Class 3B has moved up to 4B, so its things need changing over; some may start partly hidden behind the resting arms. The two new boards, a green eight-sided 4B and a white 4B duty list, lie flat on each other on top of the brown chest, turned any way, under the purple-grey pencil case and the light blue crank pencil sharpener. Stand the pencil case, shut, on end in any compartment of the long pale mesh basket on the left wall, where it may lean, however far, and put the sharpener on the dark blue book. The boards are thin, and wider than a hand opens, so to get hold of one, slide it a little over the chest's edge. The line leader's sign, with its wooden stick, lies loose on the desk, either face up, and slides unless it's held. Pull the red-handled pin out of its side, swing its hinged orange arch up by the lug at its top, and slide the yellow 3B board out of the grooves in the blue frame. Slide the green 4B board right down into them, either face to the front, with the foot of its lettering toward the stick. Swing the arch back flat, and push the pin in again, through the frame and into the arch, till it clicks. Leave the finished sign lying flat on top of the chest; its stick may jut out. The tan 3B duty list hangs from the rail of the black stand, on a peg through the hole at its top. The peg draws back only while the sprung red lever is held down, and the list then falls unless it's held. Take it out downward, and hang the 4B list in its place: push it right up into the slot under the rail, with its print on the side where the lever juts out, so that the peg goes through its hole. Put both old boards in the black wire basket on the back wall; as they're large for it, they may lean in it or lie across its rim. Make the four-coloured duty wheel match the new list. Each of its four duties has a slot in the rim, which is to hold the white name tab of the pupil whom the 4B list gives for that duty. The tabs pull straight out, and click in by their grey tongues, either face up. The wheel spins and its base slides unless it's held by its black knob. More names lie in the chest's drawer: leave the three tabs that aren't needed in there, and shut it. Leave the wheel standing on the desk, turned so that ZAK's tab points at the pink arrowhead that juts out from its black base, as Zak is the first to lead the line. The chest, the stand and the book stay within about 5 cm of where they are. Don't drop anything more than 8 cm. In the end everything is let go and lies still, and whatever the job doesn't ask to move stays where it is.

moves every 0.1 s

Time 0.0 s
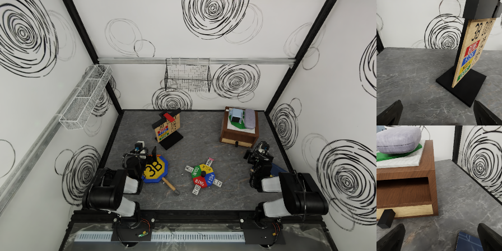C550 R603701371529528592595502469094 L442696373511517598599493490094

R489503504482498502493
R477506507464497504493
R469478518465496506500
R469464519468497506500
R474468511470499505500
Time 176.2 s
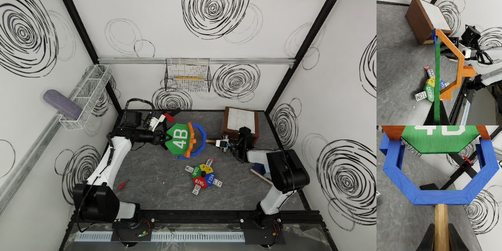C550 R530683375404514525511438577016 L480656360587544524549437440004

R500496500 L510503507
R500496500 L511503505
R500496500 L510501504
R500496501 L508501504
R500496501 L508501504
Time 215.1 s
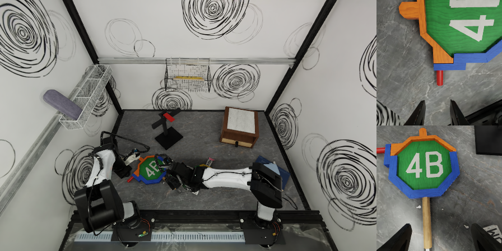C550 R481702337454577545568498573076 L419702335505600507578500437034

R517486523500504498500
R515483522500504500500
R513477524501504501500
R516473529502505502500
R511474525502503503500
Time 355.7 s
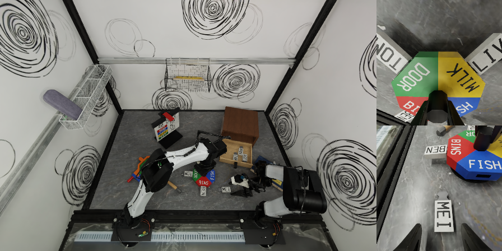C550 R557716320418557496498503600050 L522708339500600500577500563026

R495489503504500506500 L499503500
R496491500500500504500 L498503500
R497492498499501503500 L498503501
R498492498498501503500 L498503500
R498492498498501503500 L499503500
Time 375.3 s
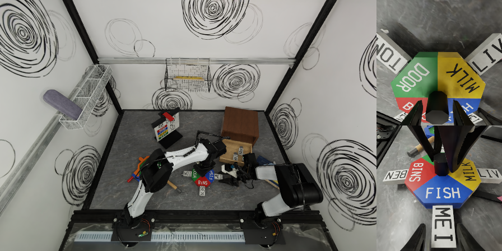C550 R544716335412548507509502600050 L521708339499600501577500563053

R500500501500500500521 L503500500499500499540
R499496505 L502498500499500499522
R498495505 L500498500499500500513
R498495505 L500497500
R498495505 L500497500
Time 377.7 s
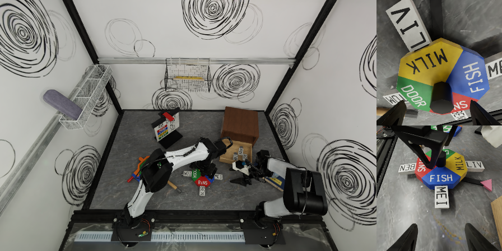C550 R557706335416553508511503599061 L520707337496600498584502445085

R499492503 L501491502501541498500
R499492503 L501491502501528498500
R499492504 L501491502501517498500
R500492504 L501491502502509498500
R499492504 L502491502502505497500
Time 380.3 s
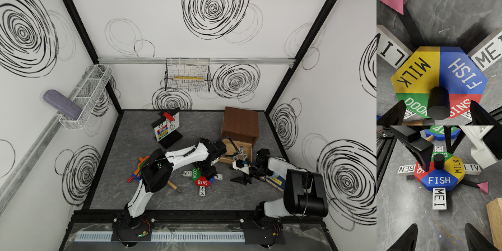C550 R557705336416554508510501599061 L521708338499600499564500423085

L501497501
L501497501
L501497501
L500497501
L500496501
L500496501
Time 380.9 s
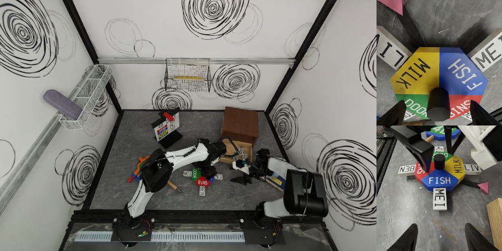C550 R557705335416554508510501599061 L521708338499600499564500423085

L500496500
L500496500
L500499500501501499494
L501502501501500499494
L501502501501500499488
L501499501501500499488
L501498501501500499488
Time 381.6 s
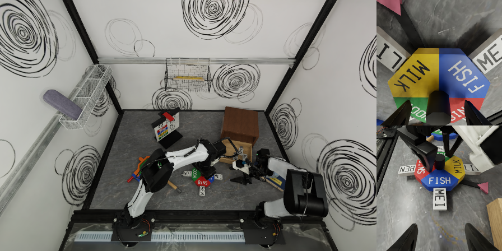C550 R557704335416554508510501599061 L521709338499600499564500423069

L500498501500500499488
L500498501500500500488
L500498500500500500488
L500498500500500500488
L500498500500500500488
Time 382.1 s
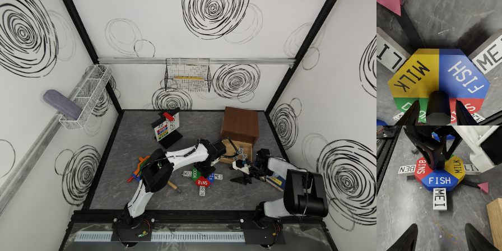C550 R557704335416554508510501599061 L521709338499600499564500423047

L500498500500500500488
L500498500500500500488
L500498501500484499488
L500498501500467499488
L500498500500456499488
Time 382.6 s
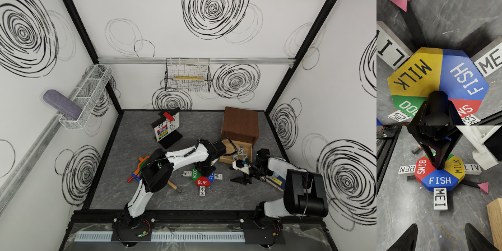C550 R557704335416554508510501599061 L521709338500600499574500433027

L500498501501451499488
L500498501500450499494
L500498501501450500494
L499498501501451500494
L499498501501451500504
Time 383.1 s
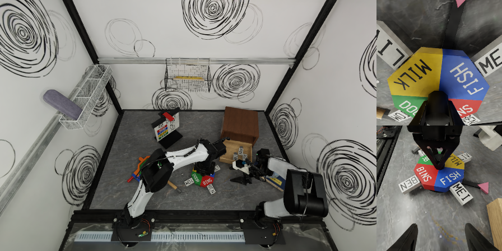C550 R557704335416554508510501599061 L522709338500600499598500483026

L499498502501450500500
L498498502500450500500
L498498502500450500500
L498498501500451500500
L498498501500455500500
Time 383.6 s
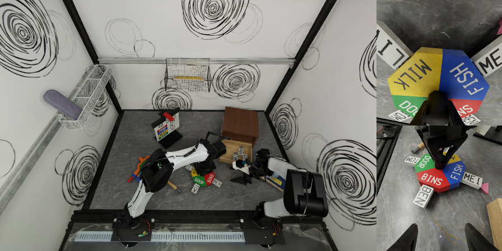C550 R557704335416554508510501599061 L522709338501600499593500538027

L498498501500460500500
L498498500500472500500
L498498500500482501500
R499506502 L497498500501489501500
R498511503502500500500 L497498500501493501500
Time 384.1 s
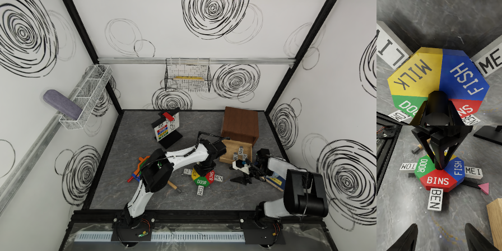C550 R557705336416554508510500600061 L522709338501600499579500561027

R496517502501500500500 L497498500501496501500
R495522499498501501500 L497498500501497501500
R497519496496501501500 L497498501
R499513498497501501500 L497498501
R500508499 L497498501
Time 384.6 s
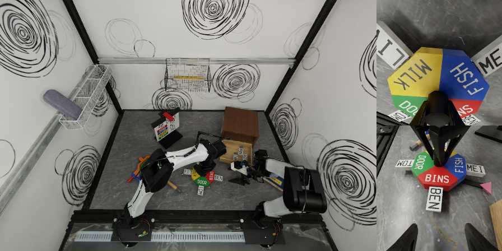C550 R556708336416553508509499600061 L522709338501600499579500562027

R499507498 L497498501
R500507497 L497498501
R500507497 L497498501
R500507496 L497498500
R500507496 L497498500
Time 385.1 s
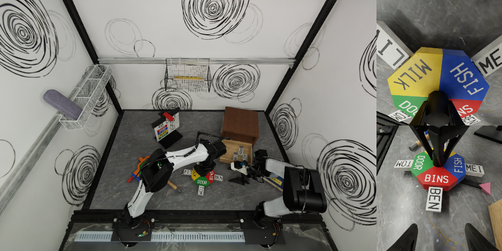C550 R556708337416553509509498600061 L522709338501600499577500563027

R500507496 L497498500
R500507496 L497498501
R500507496 L497498501
R500506496 L497498500
R500504498 L497498500
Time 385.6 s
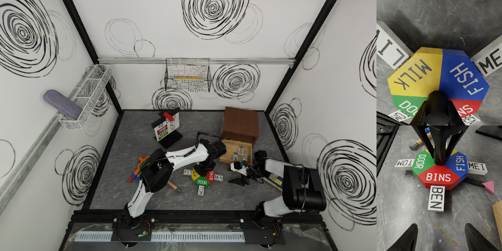C550 R556710336416553508510500600061 L522709338501600499577500564027

R500502499 L497498500
L497498501
L497498501
L497498501
L497498500
L497498500
L497499500
L497498501
L497498501
L498499501
L498499500
L498498500
R493503505501504500500 L498501501
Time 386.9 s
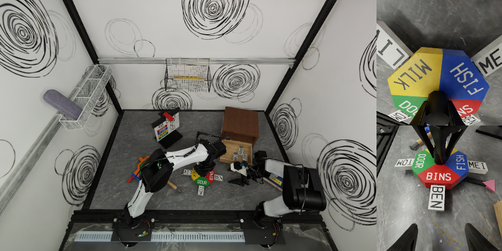C550 R556710335415553508510501599061 L522709338501600499577500564027

R486505510502508501500 L497503501
R480507507503508501500 L497503501
R481503510505507500500 L498502501
R486500512506506500500 L499502501
R489499513505505499500 L499502501
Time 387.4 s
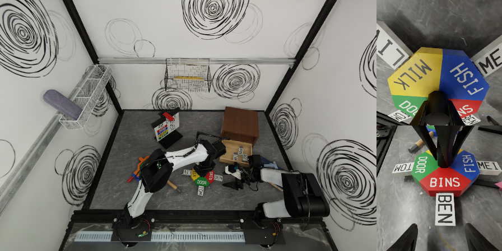C550 R548714333415551510515505599061 L522709338501600499577500564027

R491501512505505498500 L499502501
R492502510505504497500 L499502501
R495502510505504497500 L499503501
R496501511505503497500 L499502502
R495501511505502496500 L499502502
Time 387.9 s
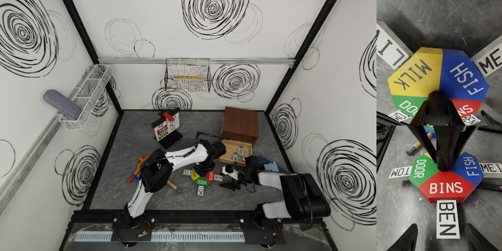C550 R545715333415551511517506598061 L522709338501600499577500564027

R494502509505501496500 L499502502
R495503508505502496500 L499502501
R498503508504502496500 L499502501
R501503509504503497500 L499502501
R502501510505502497500 L499502502
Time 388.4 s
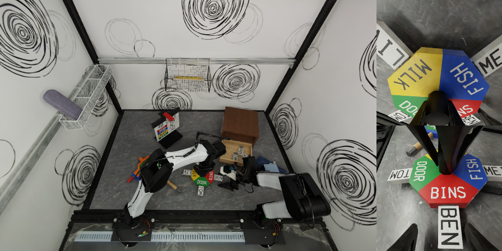C550 R543715332415551511516505599061 L522709338501600499577500564027

R502501509505502497500 L499502502
R502501509504502497500 L499502501
R502501509504502497500 L499502501
R502502508504502497500 L499502501
R502501508504502497500 L499502502
R502501508504502497500 L499502502
R502502508504502496500 L499502501
R502502508504502496500 L499502501
R502501508505502497500 L499502501
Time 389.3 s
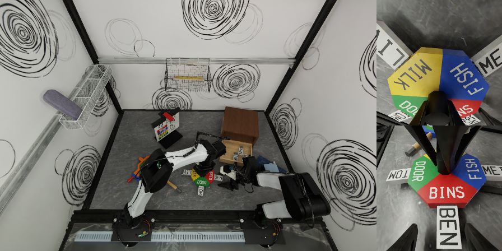C550 R543715333415551512517506598061 L522709338501600499577500564027

R502501508505501497500 L499502502
R502501508505501497500 L499502501
R502501508505501497500 L499502501
R502501508504501497500 L499502501
R502501508504501497500 L499502501
R502501508504501497500 L499502501
R502500508505501497500 L499502501
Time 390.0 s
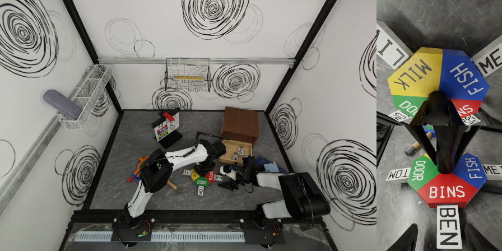C550 R543716333415552511517506598061 L522709338501600499577500564027

R502500508505501497500 L499502502
R501500508505501497500 L499502502
R501499508505501497500 L499502501
R501499508505501498500 L499502501
R501499507505501498500 L499502501
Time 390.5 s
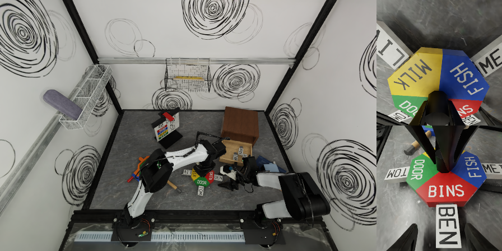C550 R543716333415552512517505598061 L522709338501600499577500563027

R501499507505501498500 L499502501
R501499507504501498500 L499502501
R501499507504501498500 L500502501
R500499507504501498494 L500502500
R500499507504500498494 L500502500
R500499507504500498488 L499502501
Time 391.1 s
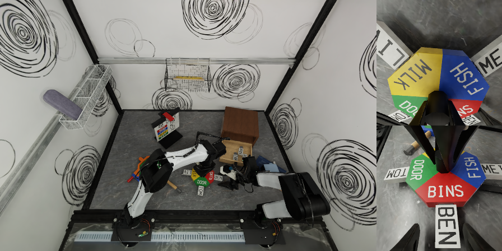C550 R543716333415552512517505598054 L522709338501600500577500563027

R500499507504500498488 L499502501
R500499507504501498488 L500502501
R500498507504501498488
R500498507504500498488 L500502500
R500498506504500498488 L500502500
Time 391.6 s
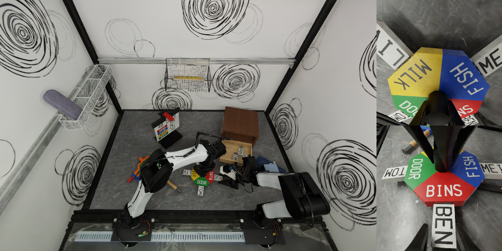C550 R543716334416553513518504598031 L522709338501600500577500563027

R508499501503499498488
R516500494502497498488 L500502501
R522500491501497499488
R526500490501498499494 L498502502
R525499490501497499494 L499502502
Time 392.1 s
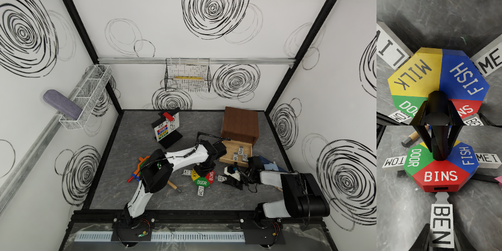C550 R550717333417555514519503598027 L522709338500600500578500563027

R522496489501496501494 L499502502
R517486491498495503504 L499502502
R513478491495495504500 L500502501
R507466503498494503500 L500502501
R504459511501494502500 L500502501
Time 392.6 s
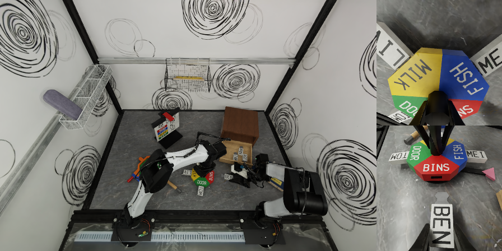C550 R558712335418555512516502599027 L522709338500600501578500563027

R506463525490511497500 L500502501
R511470534477530493500 L500502501
R514477538473541491500 L500502501
R516480543475545490500 L500502501
R517483546479547491500 L500502501
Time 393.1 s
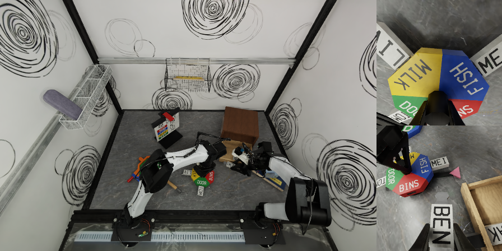C550 R561701347428566524547519586027 L522709338500600501578500563027

R518484549483549492500
R519487550487550492500
R520488551491551492500
R521490552495553492500
R521491552499554492500
